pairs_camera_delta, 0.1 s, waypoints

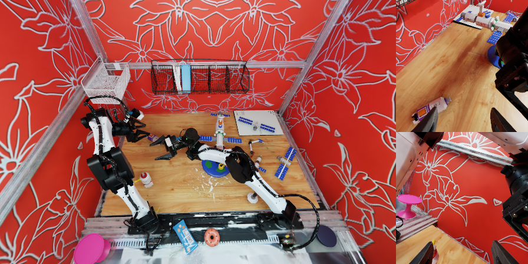R -201 92 746, -86 27 -44, -40 -88 24, 68. L -261 -11 790, 74 0 67, 49 69 -53, 61. Camera 863, 1 -64 -77

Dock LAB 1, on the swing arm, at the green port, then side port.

R: position x=-14 y=+39 z=+40 rotation rx=-5.9 ry=+3.5 rz=-0.9 grip=+1 | L: position x=+0 y=-1 z=-2 rotation rx=-0.3 ry=+0.3 rz=-0.2 grip=+1
